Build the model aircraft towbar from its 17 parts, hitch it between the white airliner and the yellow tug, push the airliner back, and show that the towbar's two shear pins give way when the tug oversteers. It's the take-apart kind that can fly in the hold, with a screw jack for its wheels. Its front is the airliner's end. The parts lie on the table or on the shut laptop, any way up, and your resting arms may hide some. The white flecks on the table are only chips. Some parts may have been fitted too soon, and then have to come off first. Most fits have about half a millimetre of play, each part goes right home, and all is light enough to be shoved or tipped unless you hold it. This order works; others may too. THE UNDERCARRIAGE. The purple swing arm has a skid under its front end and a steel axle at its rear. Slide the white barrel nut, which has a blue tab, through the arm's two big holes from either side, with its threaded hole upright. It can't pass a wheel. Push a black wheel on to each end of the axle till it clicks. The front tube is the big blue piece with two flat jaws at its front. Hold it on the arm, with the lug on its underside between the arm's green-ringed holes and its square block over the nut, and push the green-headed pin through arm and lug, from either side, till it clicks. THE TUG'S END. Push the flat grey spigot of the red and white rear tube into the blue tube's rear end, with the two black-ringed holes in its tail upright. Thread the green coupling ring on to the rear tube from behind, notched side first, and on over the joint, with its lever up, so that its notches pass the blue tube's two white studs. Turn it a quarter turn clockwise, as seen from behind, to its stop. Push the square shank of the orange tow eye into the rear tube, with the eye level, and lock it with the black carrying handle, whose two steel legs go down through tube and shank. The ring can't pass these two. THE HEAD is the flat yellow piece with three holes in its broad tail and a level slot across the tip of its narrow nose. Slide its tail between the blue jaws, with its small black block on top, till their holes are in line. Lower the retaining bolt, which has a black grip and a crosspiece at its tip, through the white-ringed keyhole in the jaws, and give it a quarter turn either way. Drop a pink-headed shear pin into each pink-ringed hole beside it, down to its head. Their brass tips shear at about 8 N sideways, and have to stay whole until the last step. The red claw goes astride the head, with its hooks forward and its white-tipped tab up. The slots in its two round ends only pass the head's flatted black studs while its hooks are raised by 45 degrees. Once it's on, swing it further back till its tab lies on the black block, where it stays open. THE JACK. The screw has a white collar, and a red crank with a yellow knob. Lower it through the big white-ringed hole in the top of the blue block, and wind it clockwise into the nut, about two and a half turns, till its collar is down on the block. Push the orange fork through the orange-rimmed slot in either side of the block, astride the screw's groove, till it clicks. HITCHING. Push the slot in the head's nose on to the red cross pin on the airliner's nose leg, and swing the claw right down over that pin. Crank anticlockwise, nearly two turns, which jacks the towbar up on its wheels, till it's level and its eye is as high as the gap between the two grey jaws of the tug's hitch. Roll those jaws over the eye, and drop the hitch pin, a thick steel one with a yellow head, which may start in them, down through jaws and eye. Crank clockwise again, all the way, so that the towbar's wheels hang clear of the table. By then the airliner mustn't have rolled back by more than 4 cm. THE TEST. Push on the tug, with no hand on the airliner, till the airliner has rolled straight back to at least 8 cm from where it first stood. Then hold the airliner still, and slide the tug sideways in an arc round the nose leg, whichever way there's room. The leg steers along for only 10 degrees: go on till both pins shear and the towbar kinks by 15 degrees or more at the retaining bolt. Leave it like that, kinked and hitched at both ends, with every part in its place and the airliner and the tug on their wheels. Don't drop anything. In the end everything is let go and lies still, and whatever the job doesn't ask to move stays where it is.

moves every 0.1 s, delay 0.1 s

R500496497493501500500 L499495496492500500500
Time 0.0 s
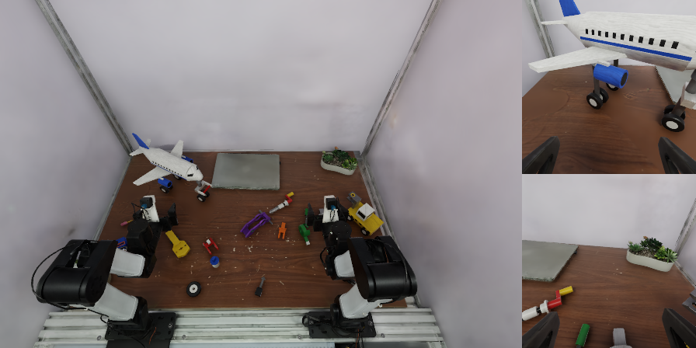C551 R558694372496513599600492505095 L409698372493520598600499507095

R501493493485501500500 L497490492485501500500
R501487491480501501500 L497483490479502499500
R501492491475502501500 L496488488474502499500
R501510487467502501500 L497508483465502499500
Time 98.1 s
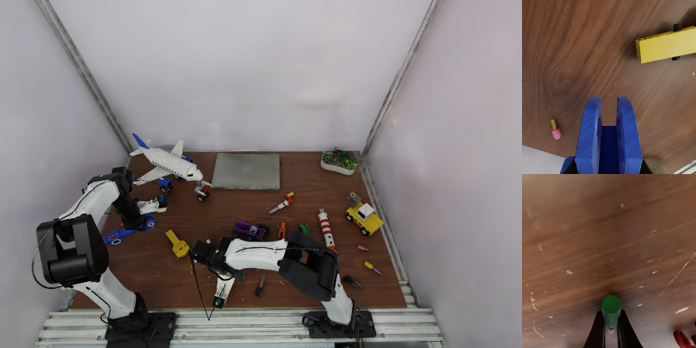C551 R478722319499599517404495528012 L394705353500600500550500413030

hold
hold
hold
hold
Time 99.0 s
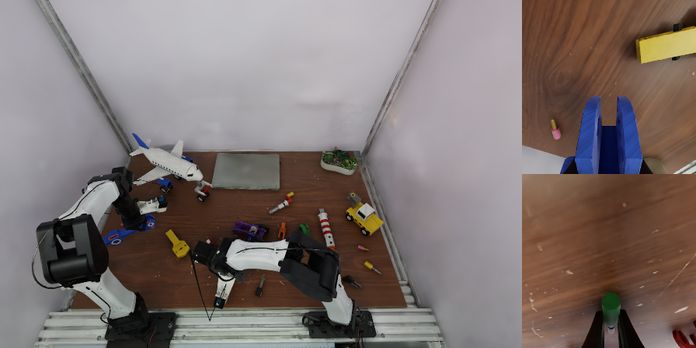C551 R478722319498598518404494527021 L394705353500600500550500413030

hold
hold
hold
R501488498499501500500 L506490510504494500490
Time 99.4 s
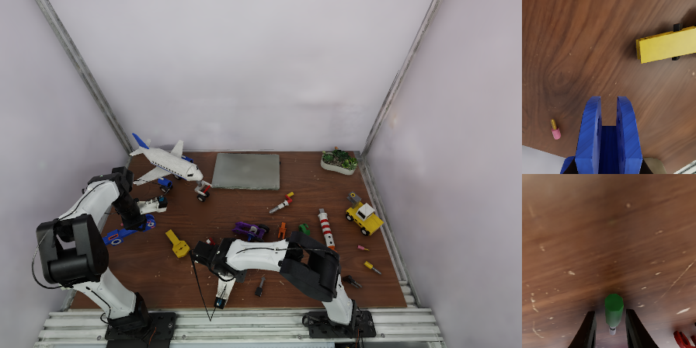C551 R478723319499598518404494526028 L394705353500600500550500413030

R503476495499503499500 L512479520509488500490
R501467499499508504500 L518468528514483499490
R496460503500513510500 L522462531517480498490
R494462508501517515500 L523461530518479496490
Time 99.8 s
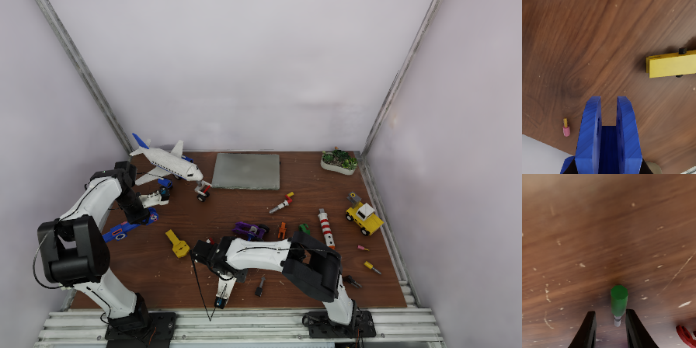C551 R479719318500599517405495529028 L397700359499600507557507418030

R494468511500520517500 L524461531520479494490
R496479510500516513500 L517472523515484495490
R498485510499517513500 L519474523516484493490
R498486510499518513500 L522472526517484492490
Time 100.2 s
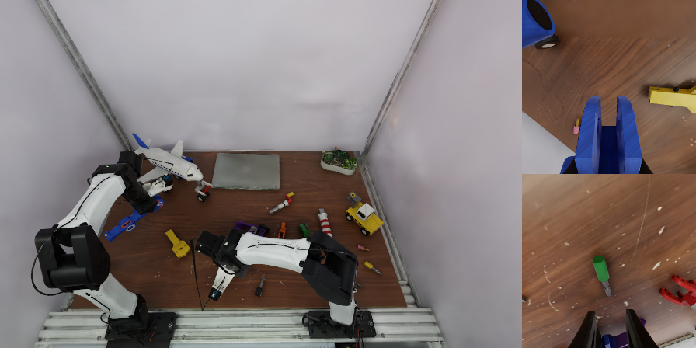C551 R479710321490598518412482545028 L404691366499598522571516431030

R498483512499520516500 L528469530521483489490
R497479515499521518500 L532466532523483488490
R497478515499522519500 L532467532523483486490
R496478514499522519500 L533470530522483484490
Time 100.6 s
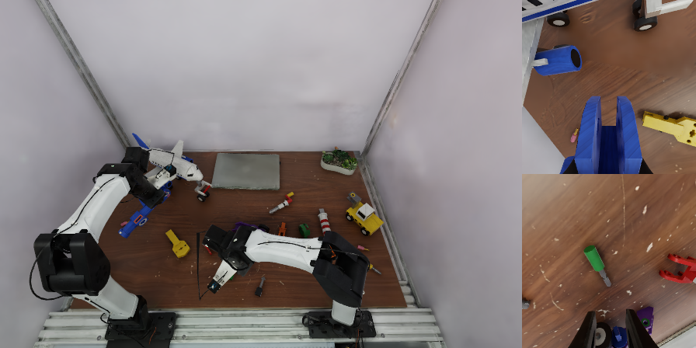C551 R481708323483597519423475558028 L411686371501594535580520443030

R496479514498521519500 L533475528521484482490
R496479514498521520500 L534478525520484481490
R497478514498521520506 L535479523520485480490
R497477514498521521506 L535477522520486479490
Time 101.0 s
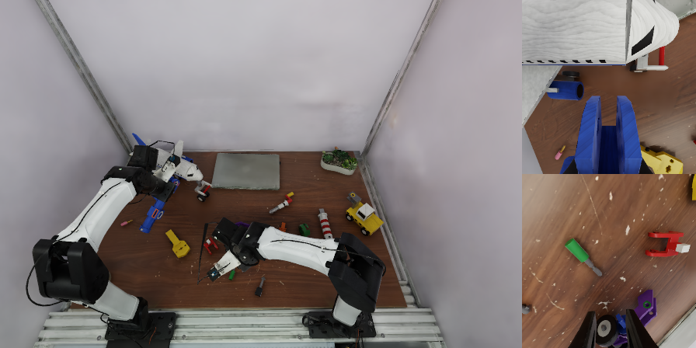C551 R482704326474594522440466573030 L421681377507587549589517458030

R496475514498521521506 L535474521519487477490
R496475515498521521500 L535471520519487476490
R496475515498520522500 L536470518519488475490
R497475515498520522500 L537469515518489475490
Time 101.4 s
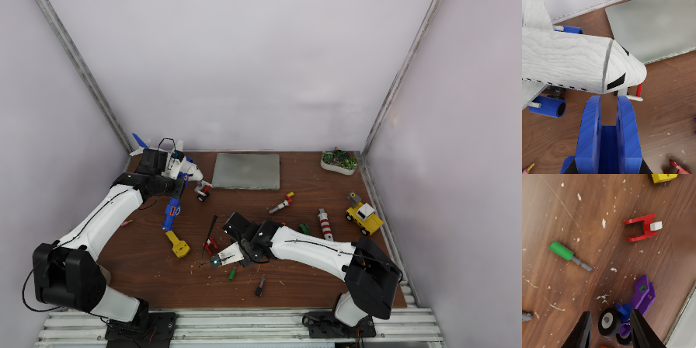C551 R484699329464590526462461583036 L431678380514578561596505471030

R498474515497520522500 L537468513517491474490
R498472515497520523500 L536465512517491473490
R498472515497519524506 L535465510516492472490
R499472514497519524506 L535464508516493471490
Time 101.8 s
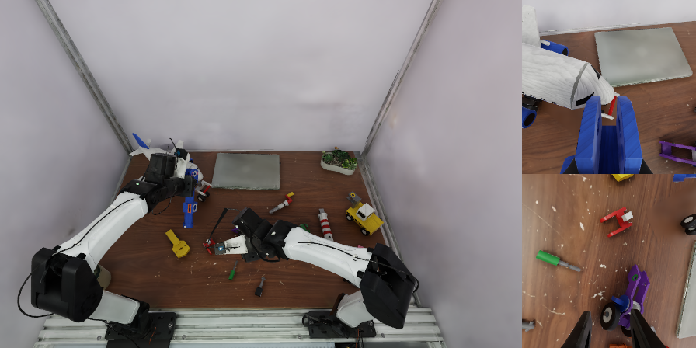C551 R487694333455584531488460591039 L443674381524567570597486480030

R499471514498518524506 L535462506515494470490
R499470514498518524500 L535461504515495470490
R500470515498518525505 L535461503514496469490
R501469515497518525500 L535462501514497469490
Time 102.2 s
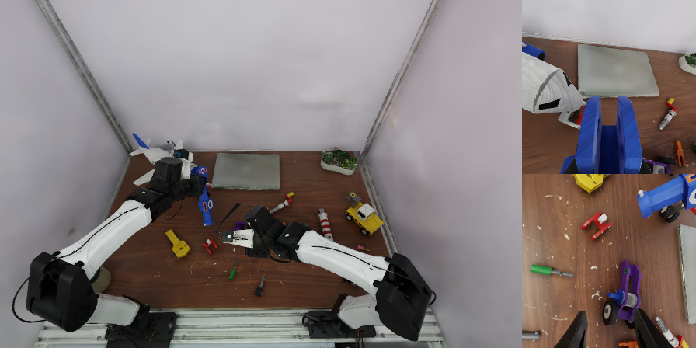C551 R490690335447577537511463592046 L453670380534556576592465485030

R502469514497517525500 L534464500513498468490
R502467513498516526500 L533464498513499468490
R502467512498516526506 L532465496513500467490
R503467512498515526506 L531464495513500467490
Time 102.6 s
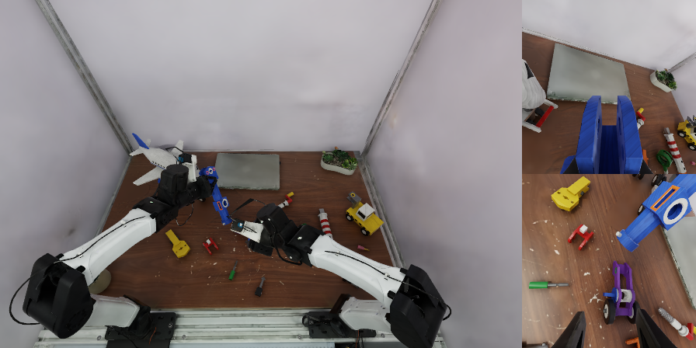C551 R493685337441568543532472590050 L462669378544544579582444486030

R504466513498515527505 L530465492512501466490
R505466512498515527500 L529466491512502466490
R505465511498514528500 L527468487511503466490
R505463511499513528500 L525469485511504466490
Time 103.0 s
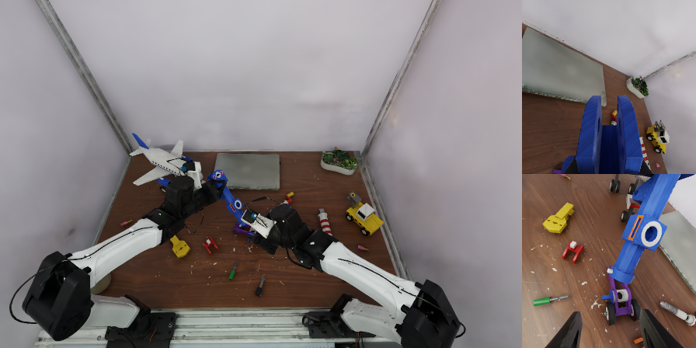C551 R496681339436560548548483586054 L470669375551532579568428485030

R506463511500512528500 L523472481510504466490
R505464511501511526500 L520473480509505467490
R501468510502508521500 L514473485509504473490
R495475511502506516500 L510475489508503479490
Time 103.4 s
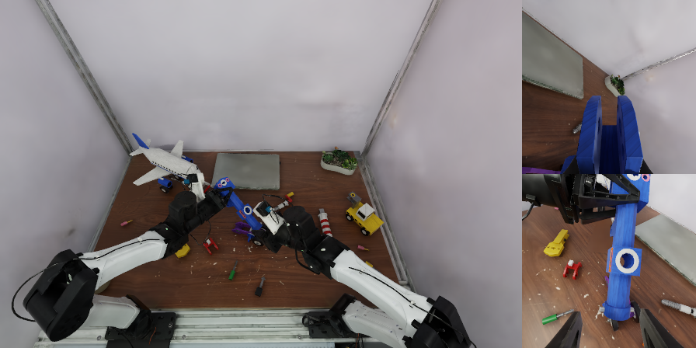C551 R500676341432549554561497579054 L476671368560519578549414484030

R492482511502504512500 L507480491507503483490
R491487511503503509500 L507487490505503487490
R492491510503502507500 L506492491504503489490
R493490510503502507500 L506492492504503490490
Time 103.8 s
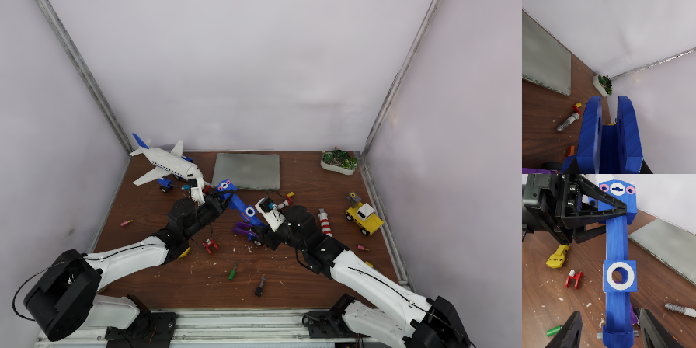C551 R498675342431545556564503577054 L478670365562512577538409483030

R494489510503502507500 L505492493504503491490
R493488510504502507500 L505492493504503492490
R493489510504502506500 L505492493504503492490
R494489509504502506500 L505491493504503492490
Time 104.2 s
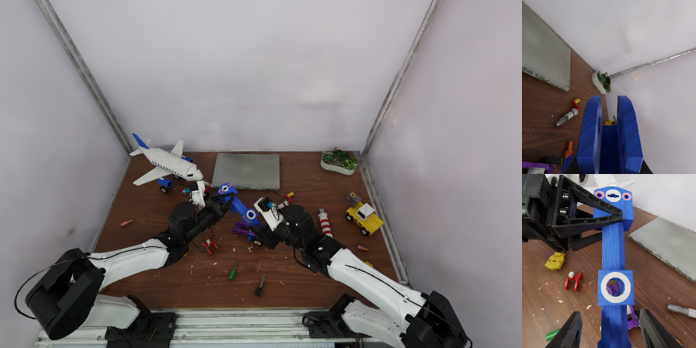C551 R498676343430545556564504577054 L478672364563511577536408484030

R495488508504502506500 L504490494504503493490
R496487507504502506500 L504488496505502493490
R496486506504502505500 L504487497505502494490
R496487506504501505500 L503487497505502494490
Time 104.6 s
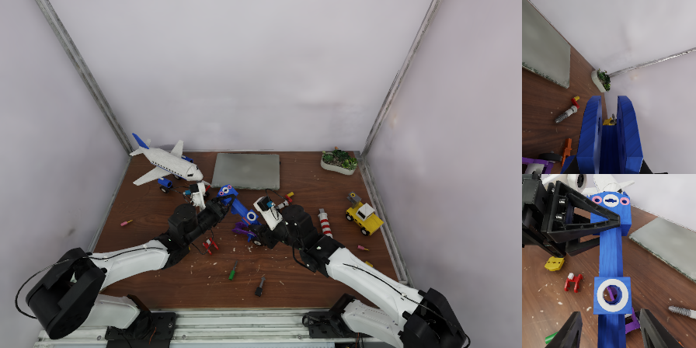C551 R497676344430544556565505576054 L478672363564511576534407485030

R496487506504501505500 L503488497505502494490
R497488506504501504500 L502488498505502495490
R498490504503501503500 L502489499505501496490
R499493503502501502500 L502489499504501497490
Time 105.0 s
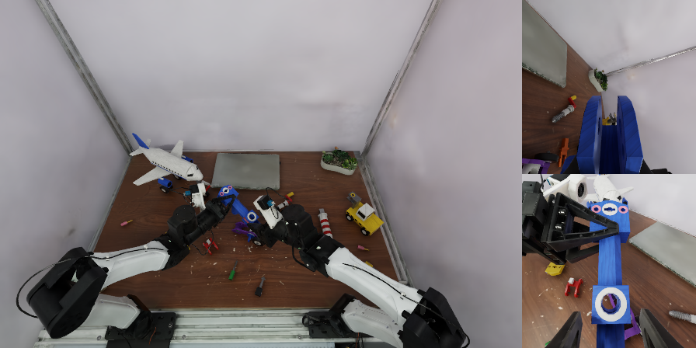C551 R496674345429541557565505576054 L479672363565508576532407483030

R500496502 L501492500503500498490
R500498501 L500496500
hold
hold
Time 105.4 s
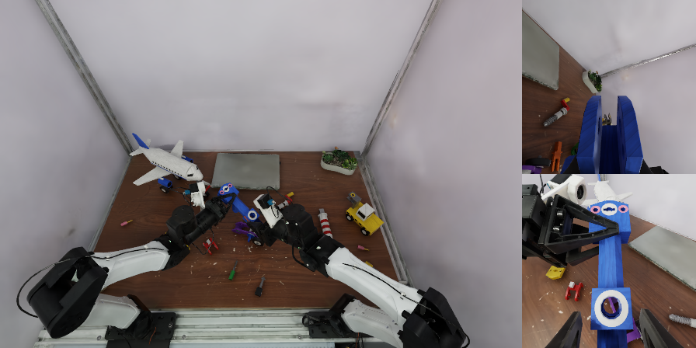C551 R496673345429539558565505576054 L479669363566504575529407480030

hold
hold
R495501505
R491502509501500500500
R489501511
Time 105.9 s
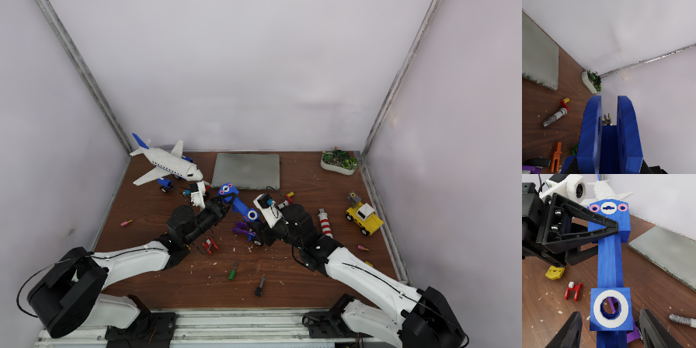C551 R495675346429541558565505576054 L479669363566504575529407480030

R488495511503500502500
R490488508504500503500
R490488506503500503500
R491491505502500502500
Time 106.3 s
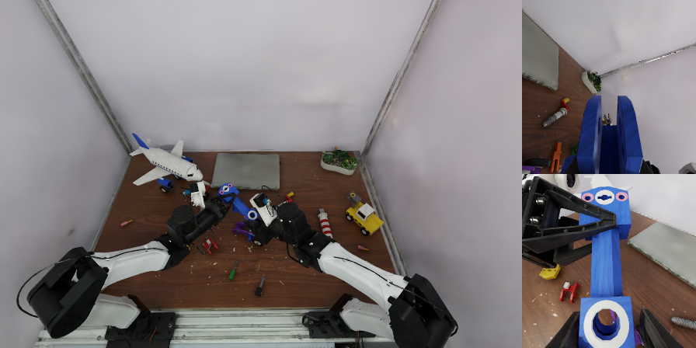C551 R493677348430541558565505575054 L479669363566504575529407480030

R491495505
R492498505
R493497505501499501500
R494495503
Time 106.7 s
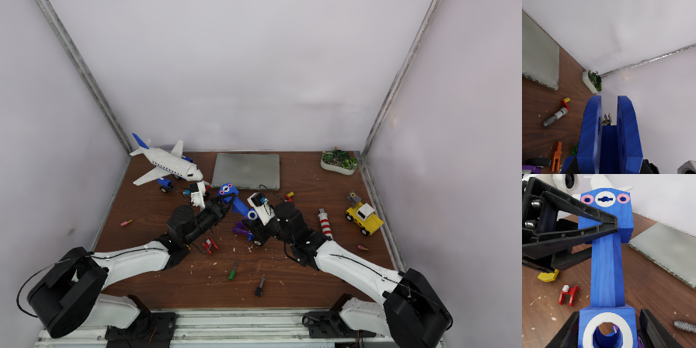C551 R492678350430542558566505575054 L479669363566504575529407480030

R495492502
R496490502
R496491502
R496491501
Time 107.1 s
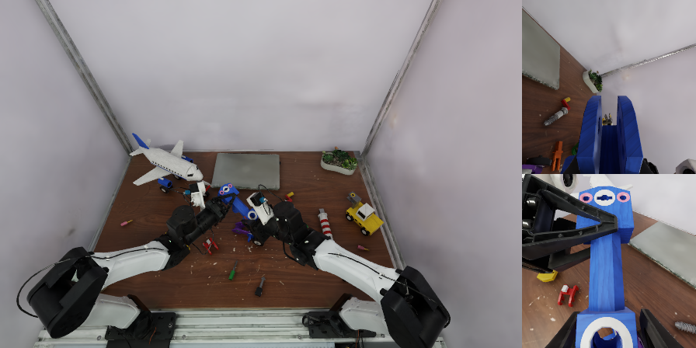C551 R491678350430541558566505575054 L479670363566505575530407480030

R497493501
R498497500501500500467
R499499500500500500467
R500501500500500500482
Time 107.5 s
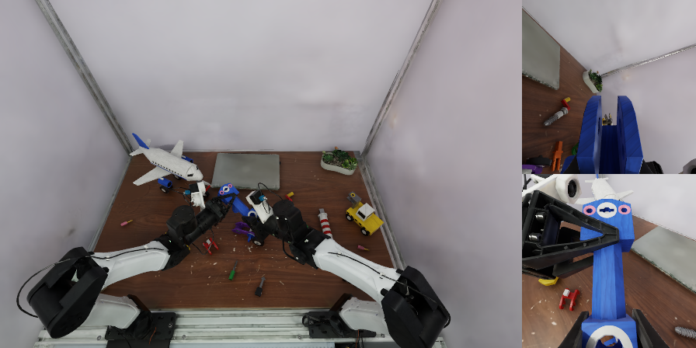C551 R490676350429540558565505576036 L479670363566505575530407480030

R501501501500501500486
R501501501500501500486
R501501501500501500486
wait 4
L500499500500500500518
L500499500500500500518
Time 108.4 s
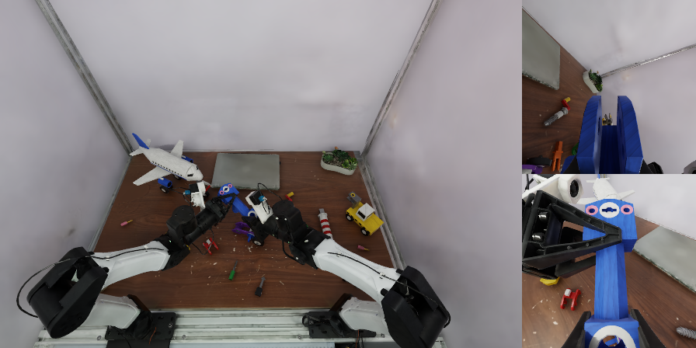C551 R490677350429540558565505576036 L479670363565505575530407480033

L500499500500500500513
R499498498
R499497497
R499497498
